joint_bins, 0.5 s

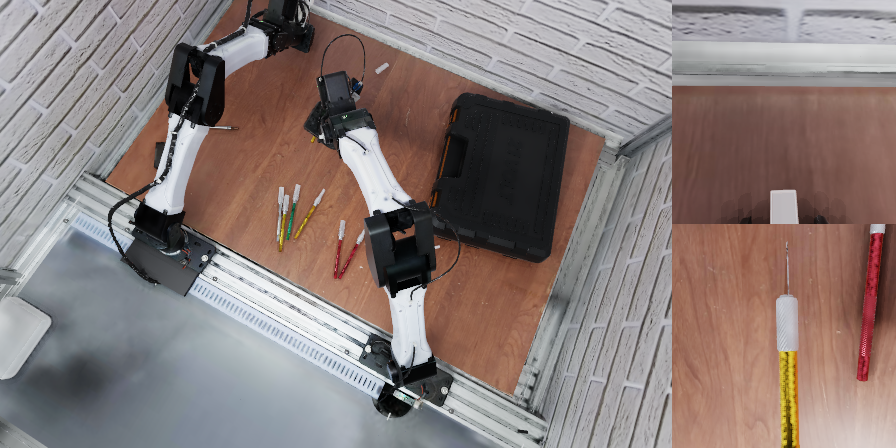R joints 44 131 111 -37 -8 48, 395 117 96, 28 48 -83, 5 -87 -49, 6. L joints 1 152 123 -13 1 0, 674 318 14, 73 0 -68, 1 -100 2, 26. Camera 11 -130 908, 23 12 -97, 47 -88 0

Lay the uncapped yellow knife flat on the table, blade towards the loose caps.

128 128 128 128 128 128 0 127 39 33 119 172 90 76
